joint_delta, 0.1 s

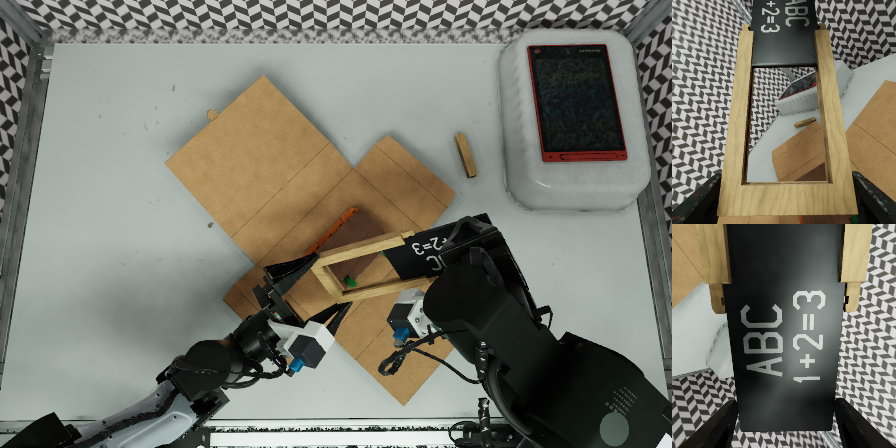R joints 48 74 87 -70 37 -82, 265 -163 302, 73 -9 -68, 61 51 60, 69. L joints -49 87 15 75 3 38, 243 12 174, 61 -79 4, -62 -51 -60, 84. Camera 155 7 851, 25 -1 -97, -1 -100 1

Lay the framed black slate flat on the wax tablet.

R521511493521411511497 L497500505507503502485
